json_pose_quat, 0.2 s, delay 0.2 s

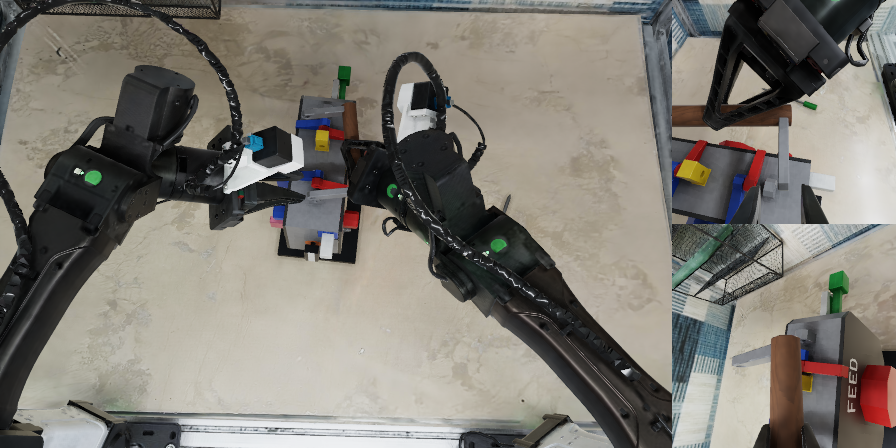R 354 -32 284, 68 52 -52, 10 -77 -64, 17. L 297 44 306, 11 -85 -52, -99 -11 -4, 20. Camera 33 -11 1002, 30 0 -95, 3 -100 1
{"right": {"position": [0.354, -0.032, 0.284], "rotation": [0.332, -0.868, 0.083, -0.359], "gripper": 0.017}, "left": {"position": [0.297, 0.044, 0.306], "rotation": [0.314, 0.643, -0.590, 0.375], "gripper": 0.020}}

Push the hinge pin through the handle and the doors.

{"right": {"position": [0.369, -0.055, 0.285], "rotation": [0.321, -0.864, 0.106, -0.374], "gripper": 0.000}, "left": {"position": [0.294, 0.027, 0.297], "rotation": [0.301, 0.671, -0.580, 0.351], "gripper": 0.021}}
